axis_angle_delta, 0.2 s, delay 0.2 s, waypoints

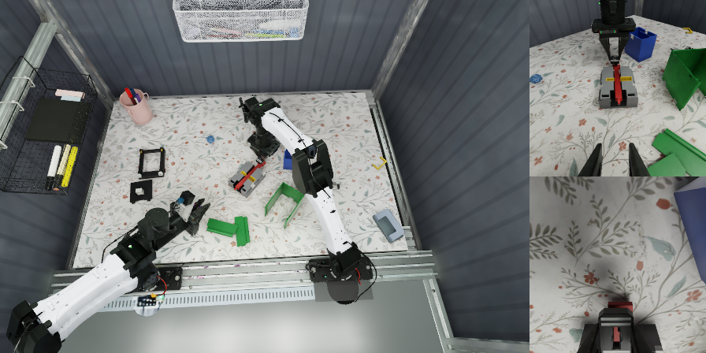R 414 -75 47, -4 4 -100, -65 -76 0, 25. L 196 119 132, 68 -64 -35, -69 -72 -1, 22. Camera -146 -48 965, 46 -3 -89, -5 -100 0

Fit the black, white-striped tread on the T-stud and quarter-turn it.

right position: -0.2 -0.2 -0.4; rotation: -0.29 0.91 -0.28 1.1; gripper: 1.9
left position: 0.0 0.0 0.0; rotation: -0.16 0.06 0.99 0.2; gripper: 2.2
